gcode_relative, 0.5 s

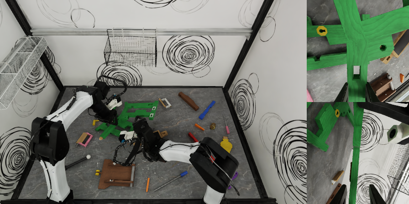R 366 9 158, 90 29 -33, 24 30 92, 34. L 372 140 129, -1 -35 -94, -45 -84 31, 26. Camera -125 -53 897, 64 -1 -77, -1 -100 1

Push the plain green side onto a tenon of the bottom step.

T1 G91 G1 X0.3 Y0.3 Z0.5 A0.4 B-0.1 C-0.1 S33.6
T2 G91 G1 X-0.2 Y0.1 Z0.0 A-0.1 B0.2 C0.0 S0.0
